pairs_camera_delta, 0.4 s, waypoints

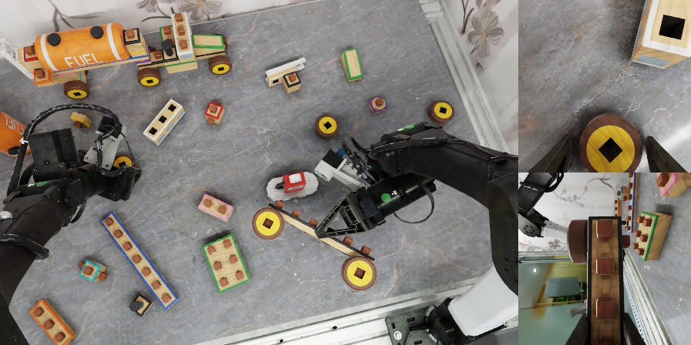R 107 99 617, -88 48 0, 10 17 98, 31. L -290 -9 773, 17 -22 96, 94 34 -9, 71. Camera 759, 0 -27 -96

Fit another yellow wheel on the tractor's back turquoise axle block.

R: position x=+0 y=+0 z=+0 grip=-31 | L: position x=+2 y=-1 z=+0 rotation rx=+0.1 ry=+0.1 rz=+0.5 grip=-3
